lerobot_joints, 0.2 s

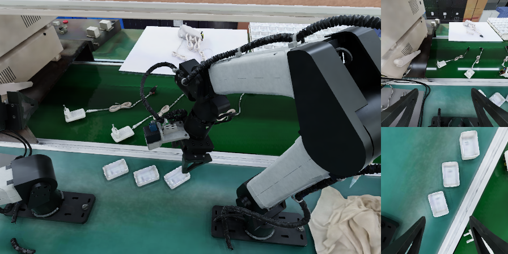R joints 38 74 42 -51 -23 -77, 129 -56 68, -15 38 -91, 90 43 3, 77. L joints -53 9 52 -91 -43 -36, 109 285 229, 84 1 -54, 1 -100 -1, 94. Camera -227 -126 554, 68 8 -73, 11 -99 -2
{"right_j1.pos": 37.9, "right_j2.pos": 74.1, "right_j3.pos": 41.8, "right_j4.pos": -50.8, "right_j5.pos": -23.4, "right_j6.pos": -76.6, "right_grip.pos": 82, "left_j1.pos": -52.8, "left_j2.pos": 8.9, "left_j3.pos": 52.5, "left_j4.pos": -90.7, "left_j5.pos": -42.9, "left_j6.pos": -36.0, "left_grip.pos": 100}

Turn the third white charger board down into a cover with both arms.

{"right_j1.pos": 32.9, "right_j2.pos": 73.7, "right_j3.pos": 44.0, "right_j4.pos": -48.0, "right_j5.pos": -18.2, "right_j6.pos": -54.6, "right_grip.pos": 83, "left_j1.pos": -52.8, "left_j2.pos": 8.9, "left_j3.pos": 52.5, "left_j4.pos": -90.7, "left_j5.pos": -42.9, "left_j6.pos": -36.0, "left_grip.pos": 100}
